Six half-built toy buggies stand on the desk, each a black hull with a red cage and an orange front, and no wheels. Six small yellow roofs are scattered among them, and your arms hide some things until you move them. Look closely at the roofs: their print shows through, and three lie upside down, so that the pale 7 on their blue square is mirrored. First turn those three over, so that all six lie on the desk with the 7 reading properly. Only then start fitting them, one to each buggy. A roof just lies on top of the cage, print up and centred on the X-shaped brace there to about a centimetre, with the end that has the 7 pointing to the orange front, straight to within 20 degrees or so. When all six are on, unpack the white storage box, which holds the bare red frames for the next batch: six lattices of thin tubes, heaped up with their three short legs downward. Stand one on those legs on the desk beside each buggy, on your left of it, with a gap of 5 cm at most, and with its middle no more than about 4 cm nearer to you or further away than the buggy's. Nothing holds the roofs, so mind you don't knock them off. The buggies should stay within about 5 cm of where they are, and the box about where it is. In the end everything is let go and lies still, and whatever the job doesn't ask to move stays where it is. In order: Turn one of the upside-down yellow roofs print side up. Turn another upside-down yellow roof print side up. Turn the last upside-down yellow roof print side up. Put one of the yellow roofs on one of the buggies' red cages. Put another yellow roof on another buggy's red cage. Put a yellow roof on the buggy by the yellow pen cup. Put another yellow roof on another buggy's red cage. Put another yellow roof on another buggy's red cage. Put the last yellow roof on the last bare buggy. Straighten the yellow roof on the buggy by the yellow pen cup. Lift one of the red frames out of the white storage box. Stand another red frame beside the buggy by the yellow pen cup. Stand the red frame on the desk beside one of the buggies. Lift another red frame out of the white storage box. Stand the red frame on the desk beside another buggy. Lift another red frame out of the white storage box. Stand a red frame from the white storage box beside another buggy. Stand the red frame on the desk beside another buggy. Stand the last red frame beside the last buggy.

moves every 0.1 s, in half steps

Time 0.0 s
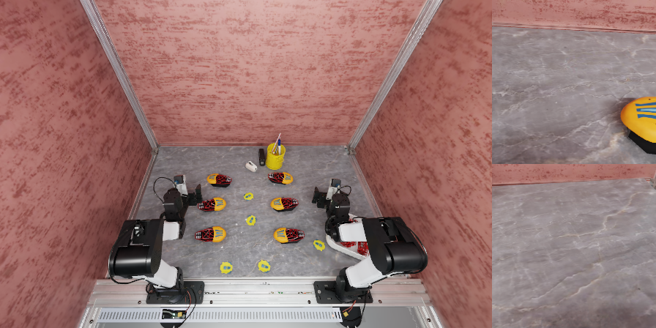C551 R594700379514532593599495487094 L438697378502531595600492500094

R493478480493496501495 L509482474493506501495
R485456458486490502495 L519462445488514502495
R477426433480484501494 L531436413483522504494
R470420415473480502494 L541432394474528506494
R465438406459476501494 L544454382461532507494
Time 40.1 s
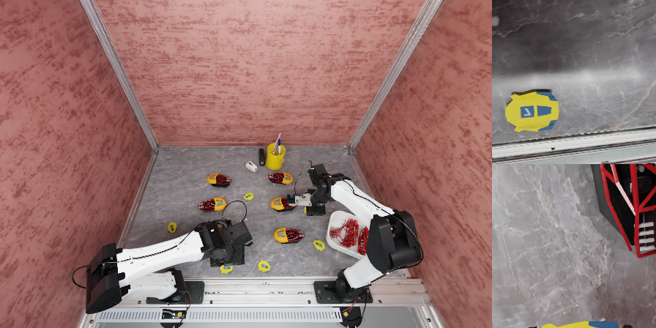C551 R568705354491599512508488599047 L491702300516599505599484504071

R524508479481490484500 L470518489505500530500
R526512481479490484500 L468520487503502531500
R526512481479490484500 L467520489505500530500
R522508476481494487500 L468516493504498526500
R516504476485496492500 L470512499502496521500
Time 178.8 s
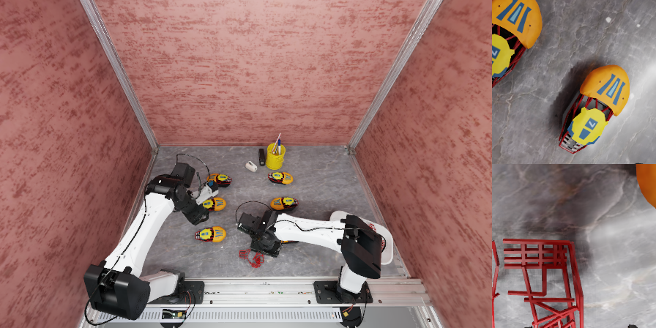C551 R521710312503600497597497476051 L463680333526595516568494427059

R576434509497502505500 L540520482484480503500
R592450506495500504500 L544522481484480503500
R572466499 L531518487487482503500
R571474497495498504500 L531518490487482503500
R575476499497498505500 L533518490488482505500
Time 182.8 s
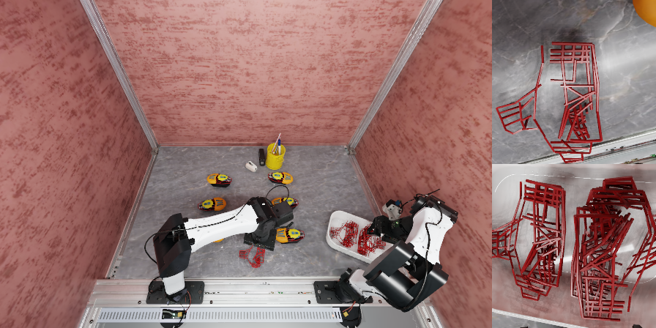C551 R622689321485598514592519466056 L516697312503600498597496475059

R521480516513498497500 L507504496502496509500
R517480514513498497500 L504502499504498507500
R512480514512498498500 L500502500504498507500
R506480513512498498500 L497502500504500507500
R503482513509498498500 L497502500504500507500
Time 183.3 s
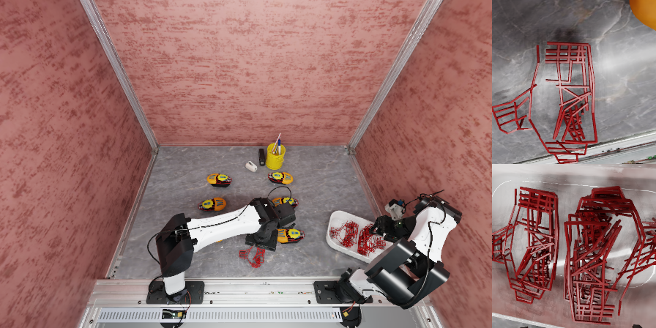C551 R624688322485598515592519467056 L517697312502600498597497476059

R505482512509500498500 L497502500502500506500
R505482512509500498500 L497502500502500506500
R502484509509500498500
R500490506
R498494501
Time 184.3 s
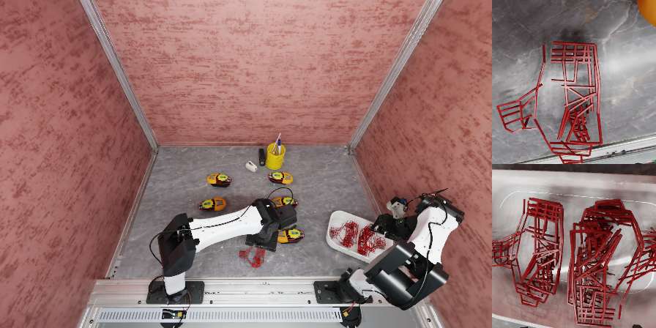C551 R625686323486597519593520468056 L517697312499600499597500476059

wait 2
R496526501 L504528499497498497500
R490552503502502499500 L506554498496494495500
R487572503 L507578496495492497500
R487578503503502500500 L506588495493490495500
R495566510 L512578498496494493500
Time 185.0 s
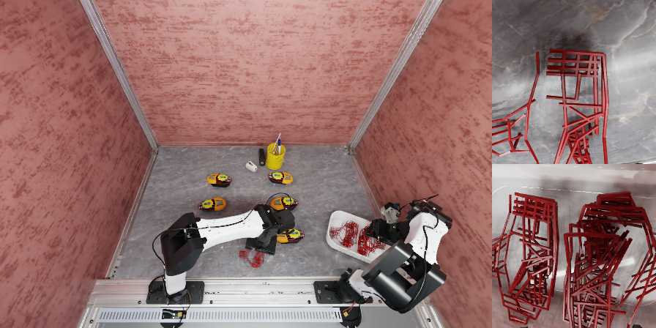C551 R623695322486597520592520467056 L516708311498600498598501478059

R501558510 L512566498498496491500
R502546512 L513550500498498491500
R501540510 L510544499499498493500
R497536505 L507538499498498494500
R495534504 L503534497
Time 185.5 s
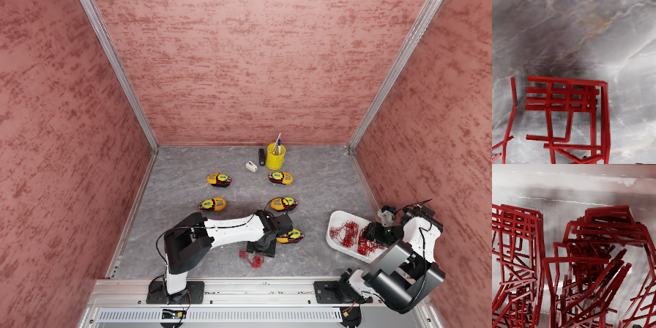C551 R624702323489597522593519468056 L518715311501600498598499479059

R493532501 L500530497
R491530502 L499528496
R491526502497502505500 L498522494
R491524502495502507500 L499518496
R490520501495502507494 L498514494497500500494
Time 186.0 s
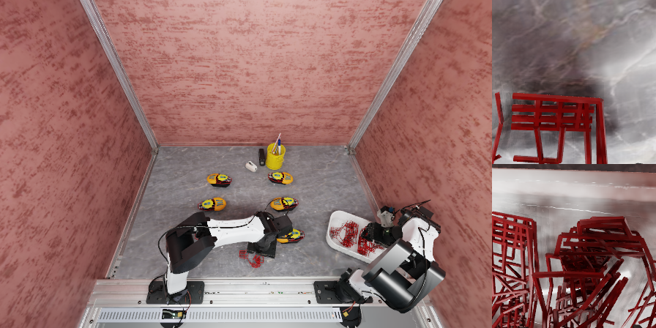C551 R624704324490597524593518468056 L519718312502600498598497479059

R489520499495500507494 L495512494496500501494
R489518499495500507489 L495512494496500501489
R487518498495500507489 L495510494497498500489
R487516498495500507489 L495510494497500500489
R489514496495500504489 L496506495497500500489
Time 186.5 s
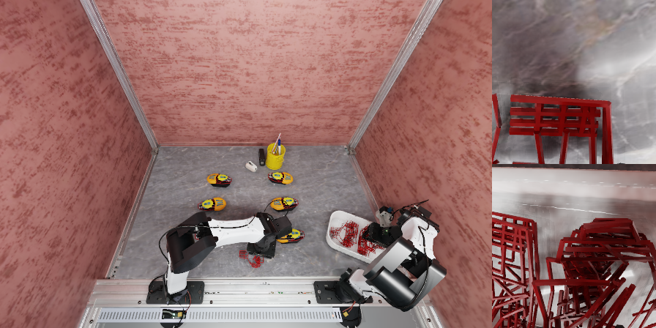C551 R624705324488597522593519467037 L518719311502600497598498479039

R492510496497500503489 L499502498499500498489
R497506497498500501489 L501498502499500498489
R497506497498500501494 L500500500500500500489
R497506497498500501494 L498498501500500500494
R497506497498500501494 L498498501500500500494
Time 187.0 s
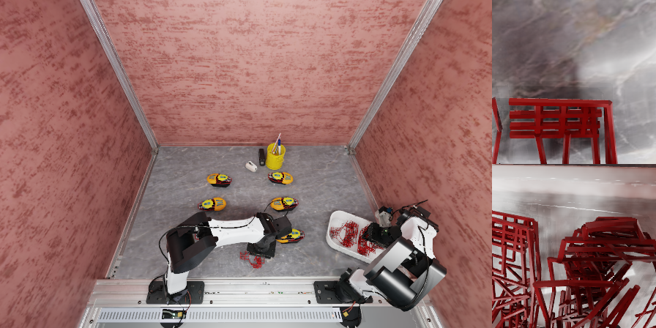C551 R624705324488597522592519467035 L518720311502600497598497479034

R497486497498500501504 L498480501500500500494
R496464495 L498462501500500500504
R497424497497496500500 L498426501
R499386498499492498500 L503392503
R480394514502484493500 L499374508503502497500
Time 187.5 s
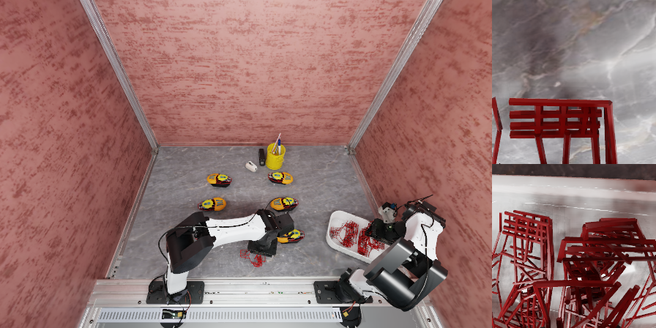C551 R624696326487597522593519468035 L519712311501600496598498479034

R451424520499478493500 L488372510503504497500
R432456518496478495500 L474386509503506500500
R433466526495482494500 L454412523501510502500
R443470535499488490500 L442432536501512502500
R441472545502488487500 L434442548503514500500
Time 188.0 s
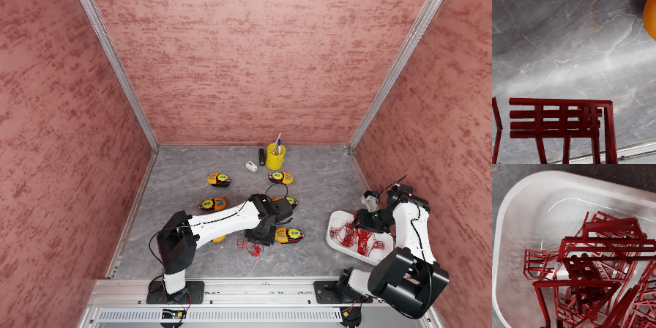C551 R608692332483597516597519487035 L515698316502600496597497478034

R467474533505496488500 L454452536504512499500
R471472540510498487500 L457456536506514498500
R468472548511496485500 L457460542507516496500
R450472558511490485500 L447460555507518496500
R470472549511494488500 L457464545506514495500
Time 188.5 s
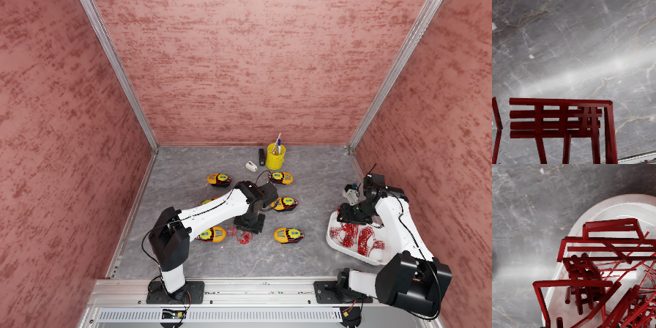C551 R595691338485598514599516498035 L505695326501600495596498474034

R473476552511496488500 L455466543507516496500
R466478555511494488500 L455466546509518495500
R448478565514488488500 L447464555509518495500
R467476554514494491500 L458466543509514495500
R470476557515496490500 L458466543507516496500
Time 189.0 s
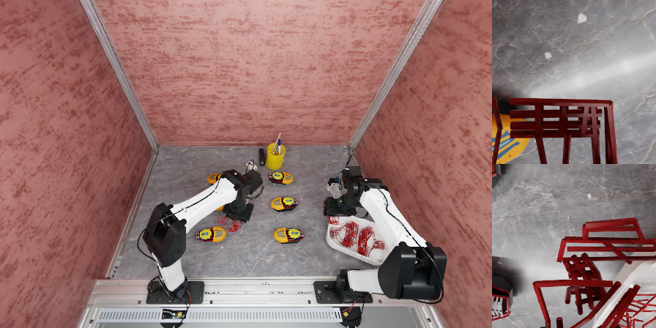C551 R585692344486598513599513507035 L496694334502600496595497470034

R462474561515494490500 L458466546510518497500
R444474571515488490500 L450466558510518497500
R463476558515492493500 L459470545509514498500
R464474559515494493500 L461472546509516498500
R458474562515492493500 L458478549507518499500
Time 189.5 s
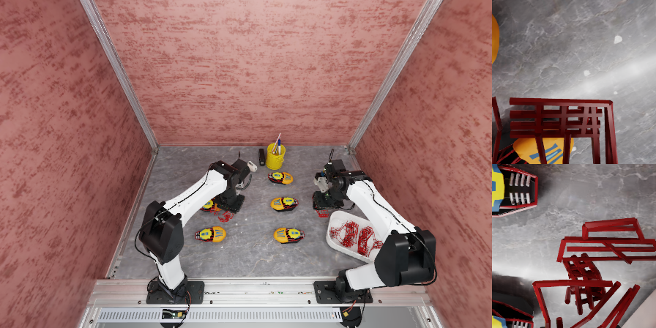C551 R574692352488598514598510516035 L487692344503600498593496463034

R440474572516486491500 L448482560507518499500
R460476558515490493500 L459486548506512500500
R461476556516492494500 L461490546504514502500
R457474560516492494500 L460490549504518502500
R437474571516486494500 L449488561504518502500
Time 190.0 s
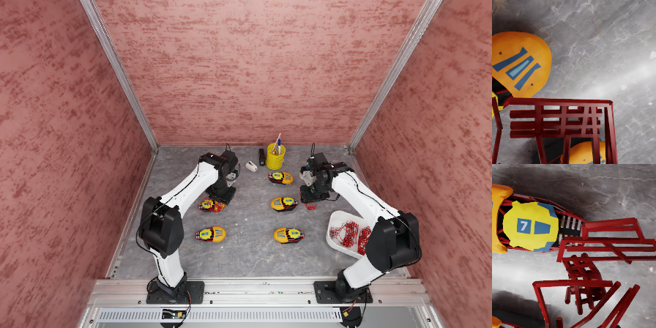C551 R562692360489598515596507526035 L478691353504600500591496458034

R454476560515490496500 L459490548504514502500
R455476559515490496500 L458490546504514502500
R455476559515490496500 L458490546503518503500
R438474569517486496500 L449490561505518503500
R456480553515488496500 L458492546504514502500
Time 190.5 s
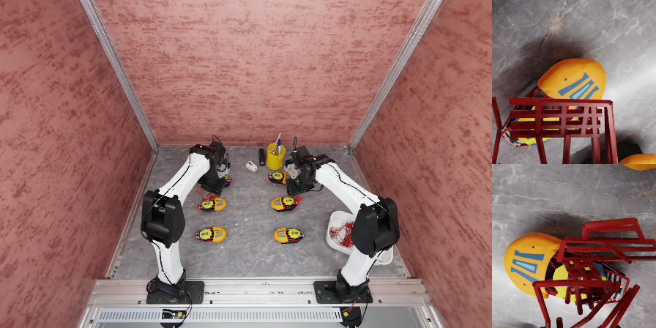C551 R549692369487598517593506536035 L469691364504600501589497454034

R457484552515488496500 L457496545503514503500
R454486557515488496500 L458496546503516503500
R438486569516484497500 L449498561505516503500
R453486553513486497500 L457498545503512503500
R456490550513486497500 L458502543503514503500
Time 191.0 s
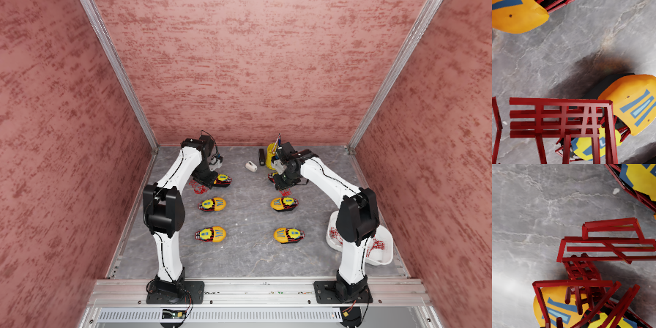C551 R539694376486597519590505543035 L460693373503600502587499450034

R454492554515484496500 L458504546503516503500
R438494566516480497500 L450508558503516503500
R455494549515484496500 L458506543503512503500
R456498547512484495500 L457508542503512503500
R455496552512484495500 L458508543503514503500
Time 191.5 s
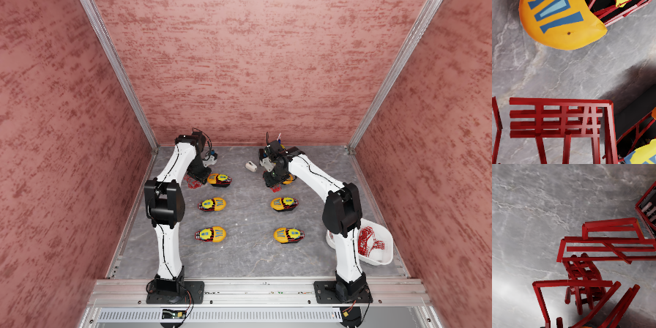C551 R528697382484597520585503552035 L452696381502600502584500445034

R444494563516482497500 L456508556503516503500
R458496546513484497500 L458510543503512503500
R469498534509486495500 L463510531500512503500
R474492535509488495500 L473504523500512503500
R474490538510490497500 L475500529503510503500
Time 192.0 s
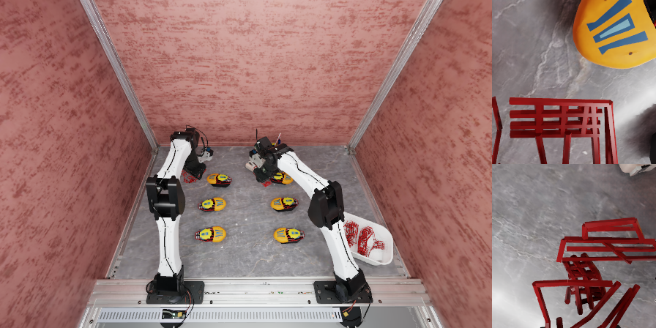C551 R517699391481596523580501560035 L444699390501600504580501440034

R479494531510490497500 L475502526500508503500
R485496523507492496500 L476502518498506504500
R488492520507492496500 L480502514500506503500
R491490523507494496500 L484502509498506501500
R492490522507494496500 L485500510498506501500
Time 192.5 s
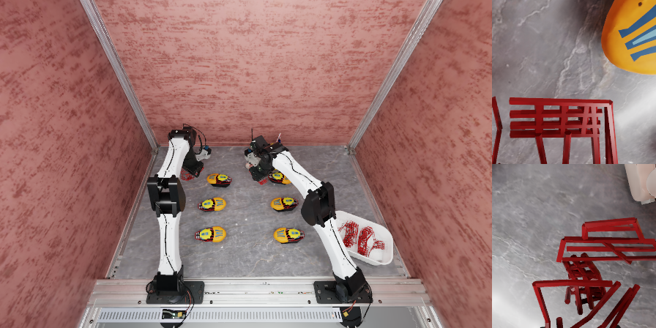C551 R513700394480595523578501563035 L441700393500600504579502438034

R491492521507494496500 L485500513
R493494516506494495500 L485502510
R499492514506496495500 L488502505
R503490510506498495500 L493498501
R509490508506498495500 L494498500
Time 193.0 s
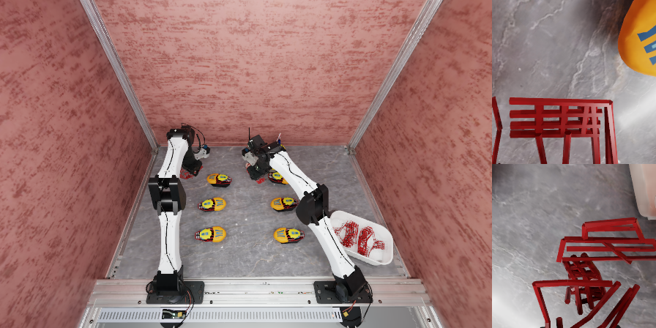C551 R510701395480595523576500565035 L439700396500600503578502437034

R509488511507498496500 L497496500
R508488512507498496500 L497496500
R508486512507498496500 L497496503
R505484512509500498500
R503488510
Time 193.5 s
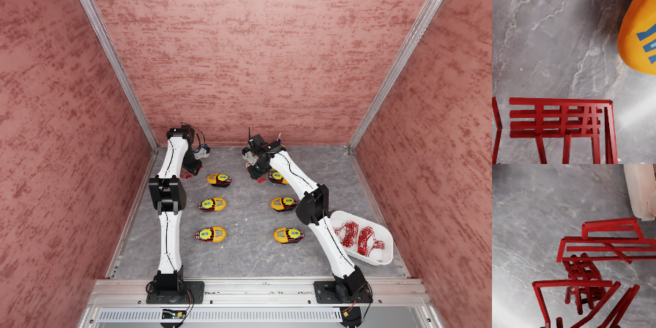C551 R511700396481595525576498565035 L439700396500600504578502437034

R502496506
R501496504
R500494503
R500492503
R498490501
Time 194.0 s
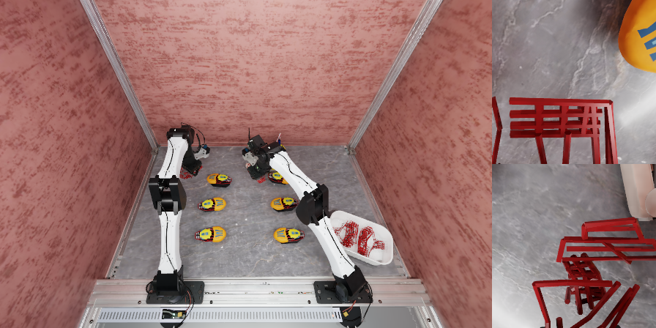C551 R511701396482595525576497565035 L438700396500600503577502437034

R498488501
R500488500
R500486500
R500486500
R500488500
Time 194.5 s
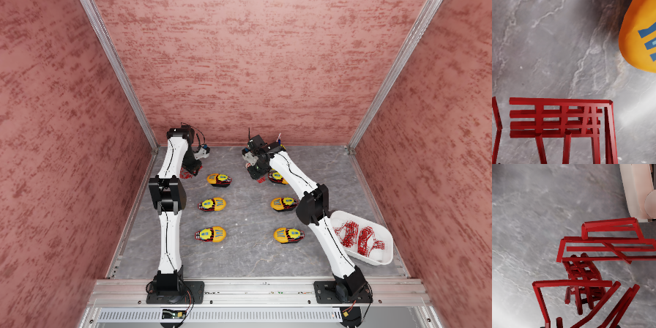C551 R511701396482595525576497565035 L438700396500600503577502437034

R500490500
R500494500
hold
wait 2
R502532499493500495500 L502530499496500501500
R502560499488500492500 L500558497493500501500
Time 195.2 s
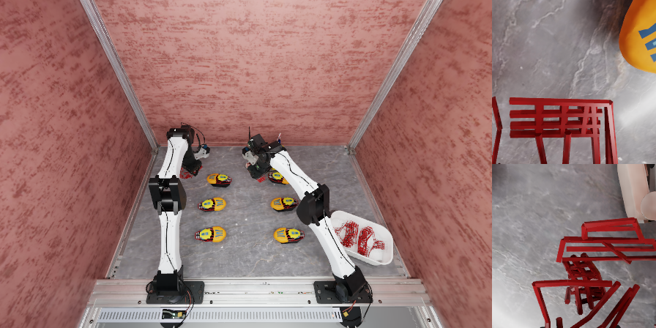C551 R511699397481594527576497565035 L438701396500600502577502437034

R502580499486500493500 L500578497490500501500
R506612495483500489500 L502580499493500501500
R509620489483500489500 L501562507
R504596499489500493500 L501552507
R500574506 L502538509
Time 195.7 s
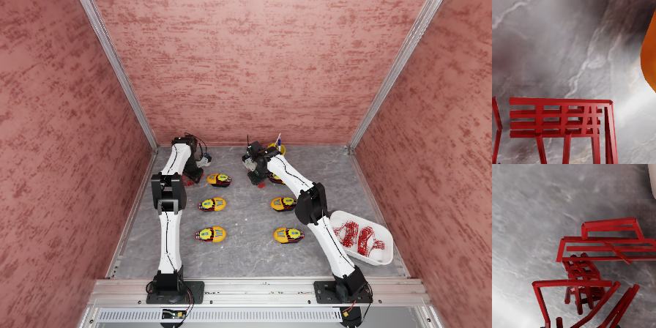C551 R512712395486597520576498565035 L438715394500600496577498437034

R495550510 L502528509
R496546508 L501520507
R498538504 L501516504
R498530504 L501510502
R500522503 L502506499
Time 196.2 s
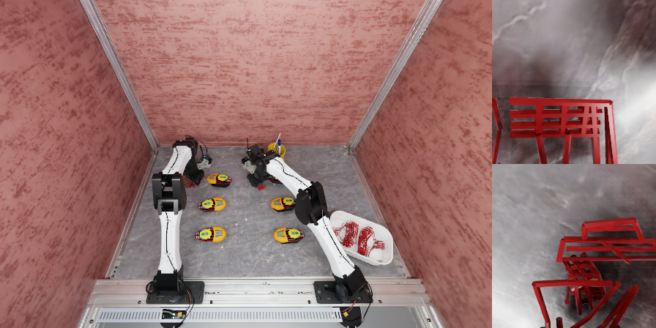C551 R512717396486597520576497565035 L438719395500600498577499437034

R500516503500500500518 L502502499500500500518
R500516500499500498518 L502500496500500500518
R502516499499500498512 L502500496500500500512
R503514497 L502500496
R503514497 L502500496
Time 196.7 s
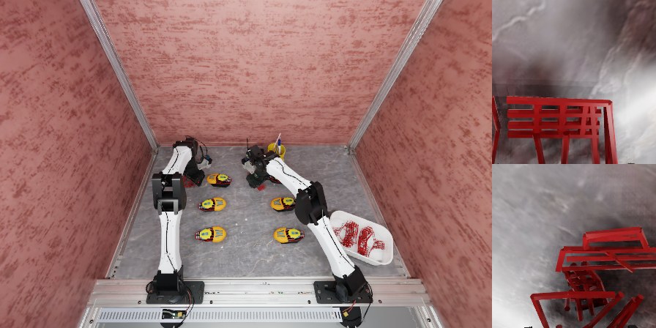C551 R512718396486597520576497565052 L438720395500600498577499437051

R502510499 L502496499
L502494499
L501492502
R501478502 L501486502
R500458500 L501476502
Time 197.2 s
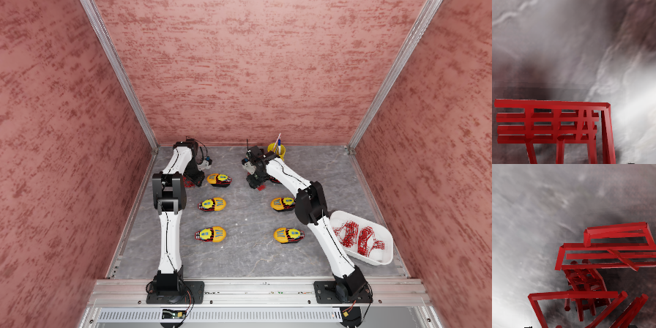C551 R512717396485597521576497565052 L438720395500600497577498437051

R514436491498506501500 L501468502
R530430480496512498500 L501460502
R543442467490516495500 L501454504
R558442457490522495500 L501452504
R572446452492526496500 L500452500
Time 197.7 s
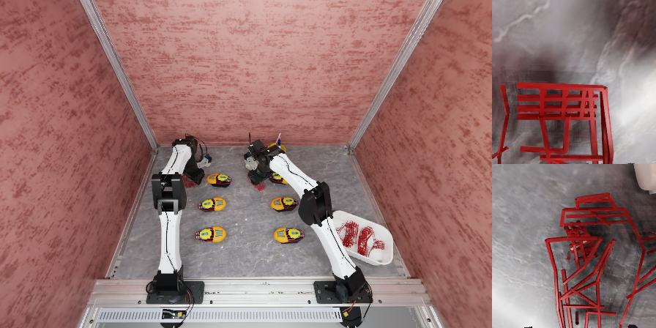C551 R514707394486597521578498563052 L438717395500600498577499437051

R584454447492530496500 L502452496
R558464472500524500500 L500464494
R554470478503526500500 L502462493500502500500
R556478473501526502500 L502462493500502500500
R570480459497530500500 L502454496503500500500
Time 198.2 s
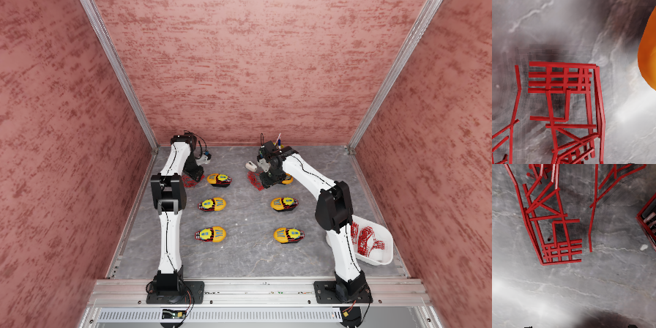C551 R529700383492598518587499549052 L438710395500600499577500437051

R555476475500524500500 L502456499
R556474476503526500500 L502454499506500500500
R561480470501526502500 L502448496506502500500
R576486454496530498500 L502438499508502501500
R559484471499524498500 L500442500508500501500
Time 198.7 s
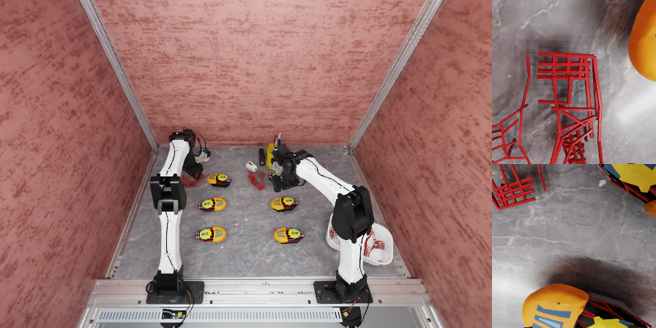C551 R541696376495598518593499536052 L438706396500600501577501437051

R558484472500524500500 L502454499507500499500
R561492464499526498500 L502464496
R575498449495528497500 L502470496
R560494465497524497500 L502470499
R559492468499524498500 L502470499
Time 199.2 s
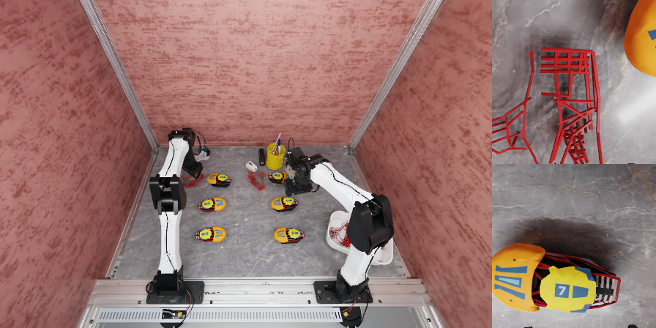C551 R553694369497598518597498522052 L438704395500600501577501437051

R564496461497526500500 L502472499
R577502448493528498500 L501480502
R561498464496524498500 L501490502
R558496464496522498500
R563500454495524497500 L501504502
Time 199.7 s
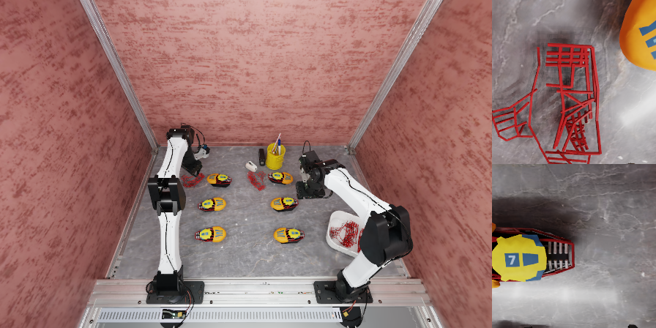C551 R564693362500598518600499508052 L438700395499600504577503437051

R577504443492528496500 L501506502
R562502455493522498500 L501506502
R560500457493522498505 L501508502
R564504451492522496505 L502510499
R576506438490526498500 L500508500
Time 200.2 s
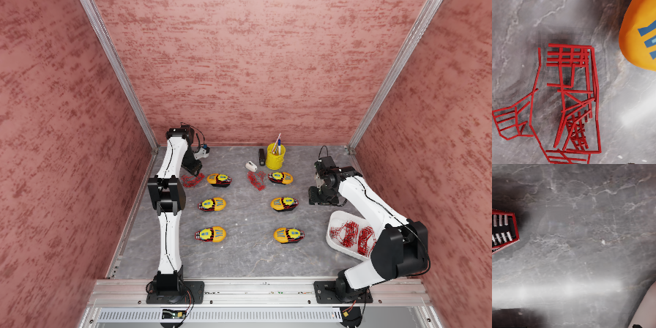C551 R577692355502599517600499494056 L438699395500600504577503437051

R561504451490522498500 L500510500
R558502451490522498500 L500508500
R561506448489522499500 L500508500
R572508436489524499500 L500508500
R557504447490520501500 L500508500
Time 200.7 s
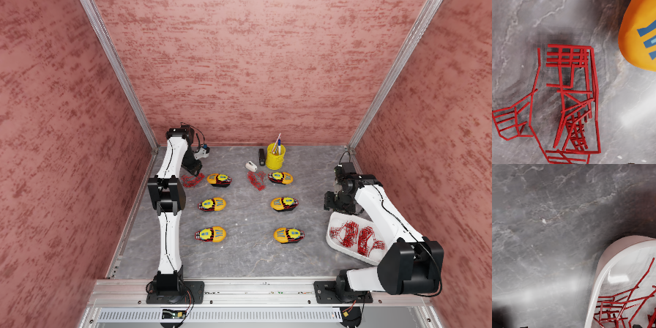C551 R591691347505599515597499476056 L438699395500600504577503437051

R551502446490516501500 L500508500
R553506445487516500500 L500508500
R563508439487520500500 L500508500
R550508447488516502500 L500508500
R538506452488510502500 L500508500
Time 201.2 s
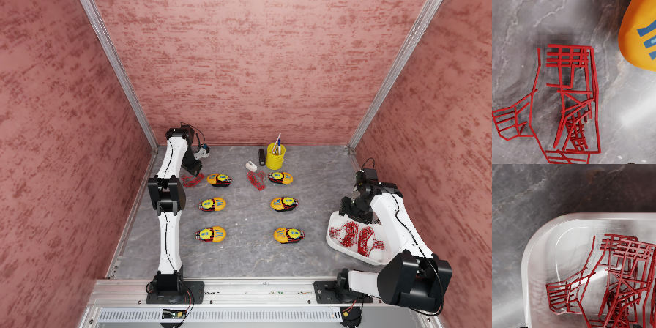C551 R603690339508599513593498462056 L438699395500600504577503437051

R532508457488508502500 L500508500
R530508459488508502500 L500508500
R526508460490506503500 L500508500
R517508465490504503500 L500506500
R513508468491502505500 L500504500
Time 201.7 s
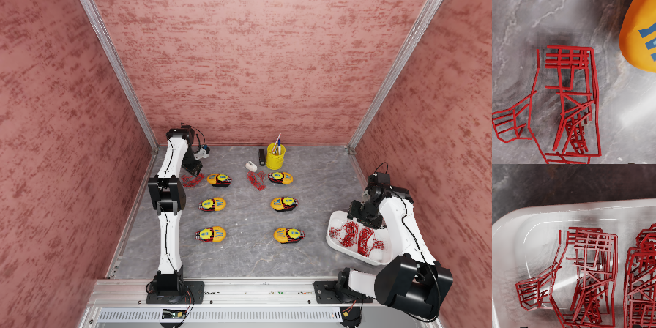C551 R610690335509599511590497457056 L438700395500600504577502437051

R510508471491502505500
R508508472491502505500
R506508474491502505500
R505508475491502505500
R502508477491502505500
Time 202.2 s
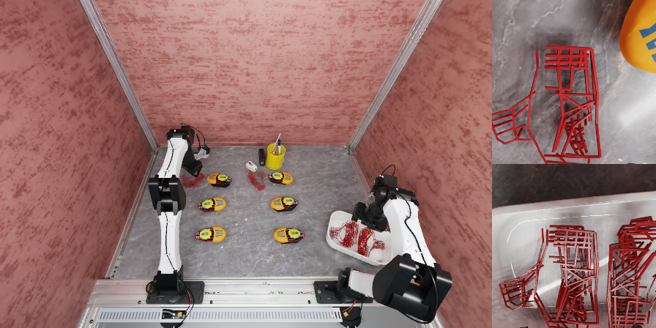C551 R613689333510599510588496454056 L438701395500600503577502437051

R496508480491500505500
R493508482491500505500
R491508484493500504500
R493508485494500505500
R493508485494500505500
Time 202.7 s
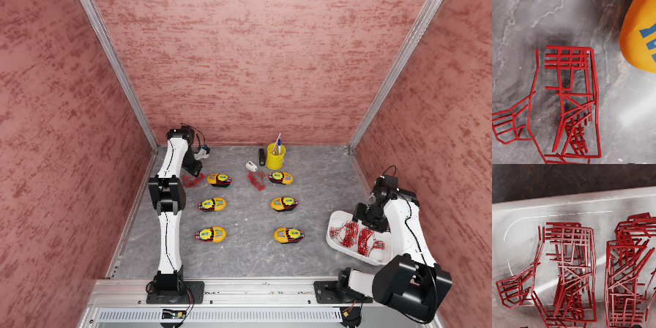C551 R613690332509599509588496453056 L438701395500600503577502437051

R494508487494500505500
R495504491
R498502494
hold
hold
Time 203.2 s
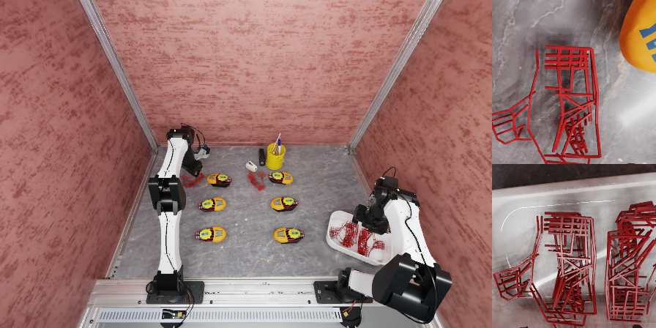C551 R613690330507599507588497453056 L438701395500600503577502437051

hold
hold
R500532500497498500500
R502562499
R503560500497498500500
R506558510
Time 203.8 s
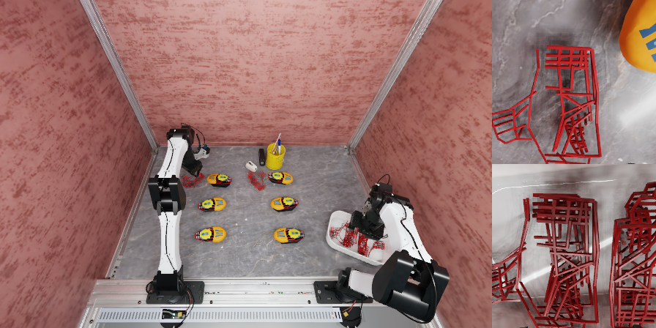C551 R612699327505600501589496454056 L438700396500600503577502437051

R511558522505500496500
R510560521
R508556519
R508540522507500496500
R508530522507500496500
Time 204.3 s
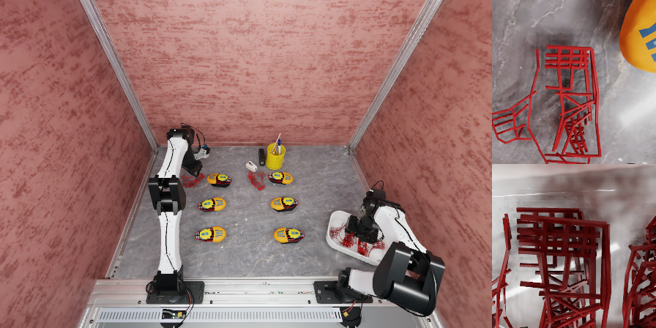C551 R612708327505600501589496454056 L438700395500600503577502437051

R507526518506500498500
R507530515
R509528516
R508528519
R507528518503500497494
R507526518503500497494
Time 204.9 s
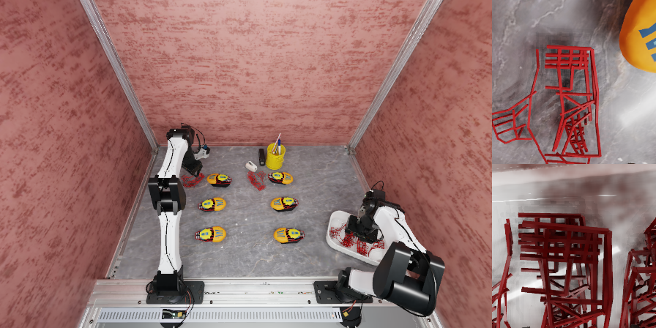C551 R612709328505600502589496454052 L438700395500600503577502437051

R507526518503500497489
R507526518503500497489
R507524515503500497489
R506508513503500497489
R508500512505500496489
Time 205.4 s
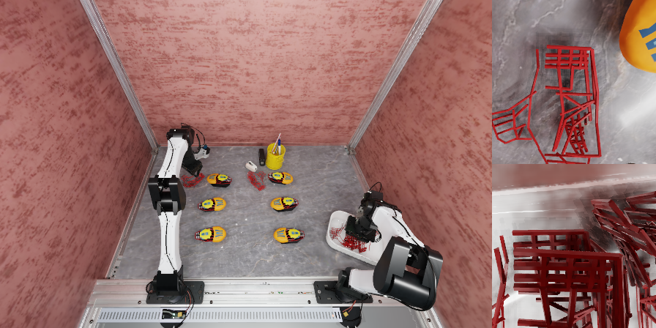C551 R612713329505600502589496454037 L438700395500600503577502437051

R505498509503500497489
R505498509503502497494
R504498507503502497494
R502478506502500499494
R502458506502500499504
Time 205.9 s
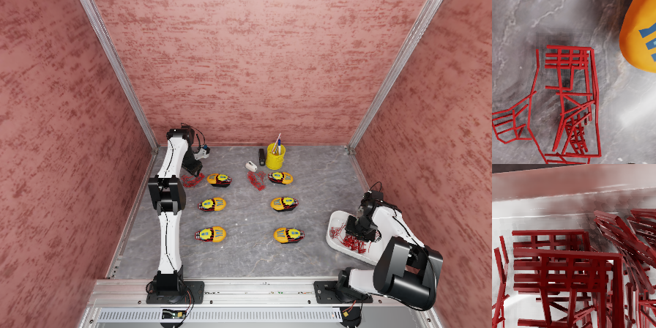C551 R613712330506600504589497454036 L438700395500600503577502437051

R498418504
R492386496
R455380478495496504500
R417390458490494506500
R394428443484492509500
